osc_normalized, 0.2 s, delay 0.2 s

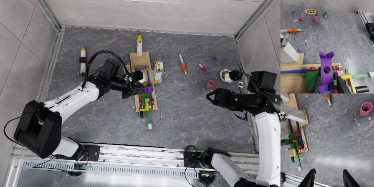R 253 -286 198, 37 36 -86, -7 -91 -41, 47. L 295 18 142, 4 -87 -48, -99 -10 11, 26. Camera 23 20 829, 34 1 -94, 6 -100 1

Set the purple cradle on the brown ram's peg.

[0.000, 0.000, 0.000, 0.000, 0.000, 0.000, -0.02, -0.003, 0.000, 0.000, 0.000, 0.000, 0.000, 0.73]
